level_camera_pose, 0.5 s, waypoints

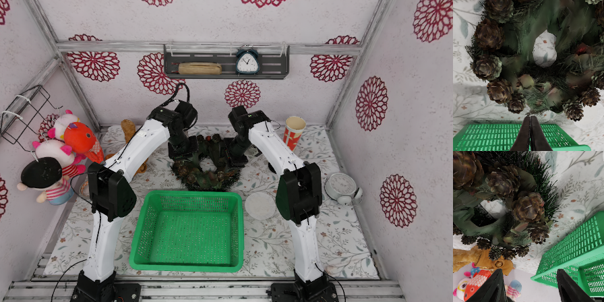R 1 707 540, -42 91 5, 31 19 -93, 62. L -129 711 565, 17 97 18, 97 -20 15, 0. Camera 873, 1 76 65, 100 -1 0
R500677385458591505531519407062 L468678391517597518597480515000

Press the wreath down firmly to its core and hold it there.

R500677383458591502532517407061 L468678390517597515597480516000
